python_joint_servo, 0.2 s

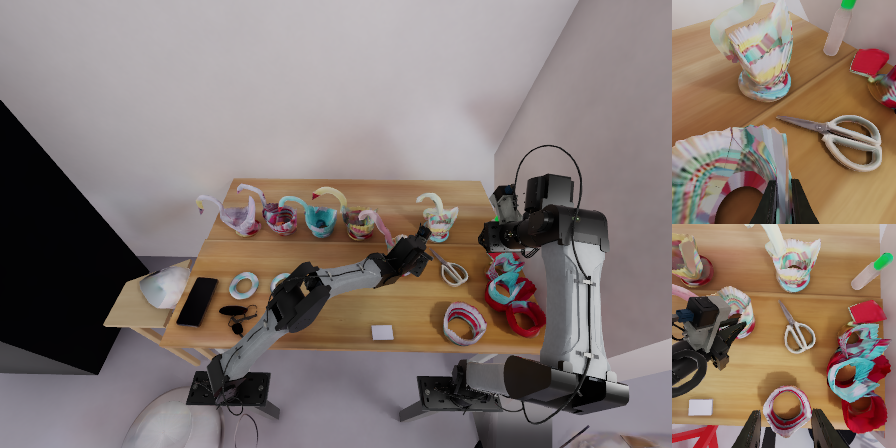R joints -12 78 101 -83 -7 -12, 283 -347 332, 51 2 -86, 4 -100 0, 36. L joints -58 142 114 -4 -12 -12, 384 -246 111, 61 -60 -52, -67 -74 7, 12. Camera -120 24 881, 63 1 -78, 2 -100 1
right.servo_j([-0.208, 1.356, 1.756, -1.451, -0.124, -0.212])
right.gripper.move(0.036)
left.servo_j([-1.017, 2.470, 1.992, -0.076, -0.204, -0.209])
left.gripper.move(0.012)

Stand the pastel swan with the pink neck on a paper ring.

right.gripper.move(0.037)
left.servo_j([-1.014, 2.406, 1.948, -0.079, -0.205, -0.205])
left.gripper.move(0.010)
